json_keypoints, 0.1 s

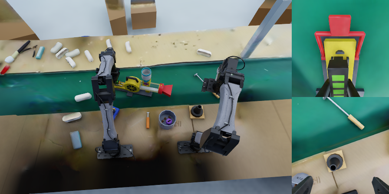R 236 -321 233, 34 -13 -93, -35 -94 1, 91. L 463 238 44, 0 2 -100, 96 -28 -1, 23. Camera -193 49 982, 48 -1 -88, -6 -100 -2
{"right": {"points": [194.6, -304.7, 344.7, 255.0, -268.3, 232.7, 216.5, -372.9, 233.4]}, "left": {"points": [463.4, 236.1, 163.6, 483.7, 231.9, 43.5, 442.8, 244.1, 43.8]}}

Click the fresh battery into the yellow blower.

{"right": {"points": [194.6, -304.7, 344.7, 255.1, -268.2, 232.7, 216.4, -373.0, 233.4]}, "left": {"points": [463.8, 233.3, 163.3, 473.0, 232.3, 43.2, 453.9, 238.1, 43.3]}}
